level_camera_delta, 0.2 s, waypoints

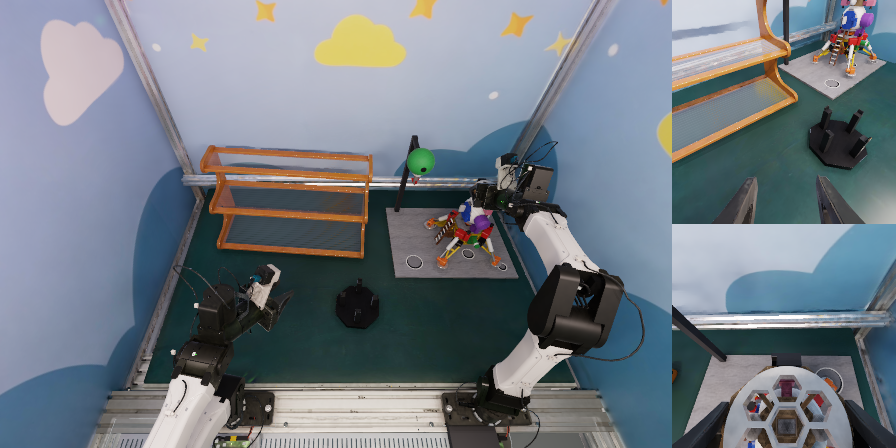R 450 627 651, -7 52 85, 100 6 4, 78. L -115 684 359, 59 34 74, 78 0 -62, 44. Camera 882, 2 77 64, 100 -2 0

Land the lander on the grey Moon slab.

R508481507507505498484 L500500500500500500501
